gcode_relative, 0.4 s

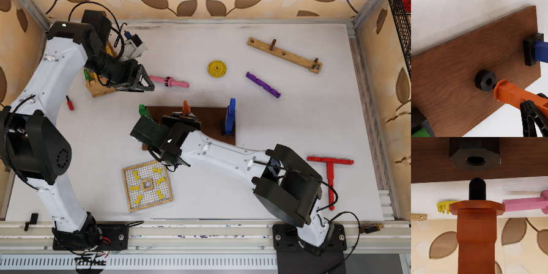R 328 36 113, 75 -15 -64, 19 98 0, 18. L 389 148 169, -4 -62 -78, -23 -76 61, 42. Camera 7 -18 856, 33 0 -94, 0 -100 0

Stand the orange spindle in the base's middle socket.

T1 G91 G1 X0.0 Y0.5 Z0.5 A0.0 B0.0 C0.0 S0.0
T2 G91 G1 X0.0 Y0.0 Z0.0 A0.0 B0.0 C0.0 S42.3
